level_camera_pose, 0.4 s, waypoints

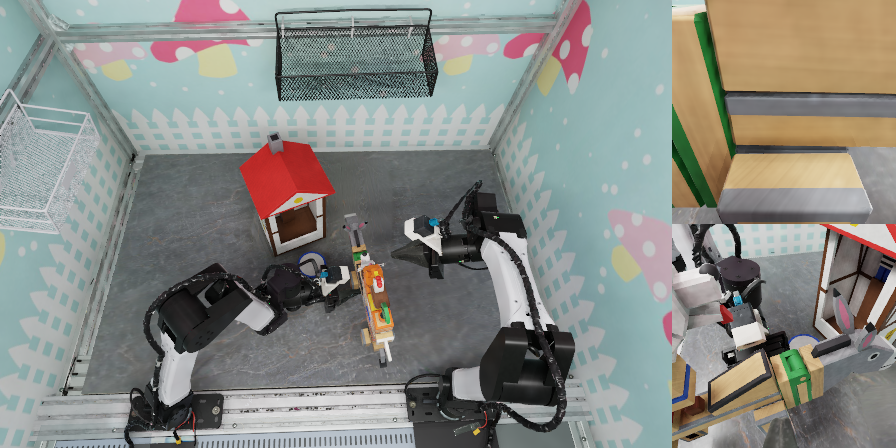R 141 749 372, -91 40 9, 10 1 99, 0. L 70 888 362, 98 8 20, 19 9 -98, 30. Camera 986, 1 86 51, 100 -2 0
R535687343409540509510501599000 L517722341598508520519509402030

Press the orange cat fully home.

L497718335588518545536538415000
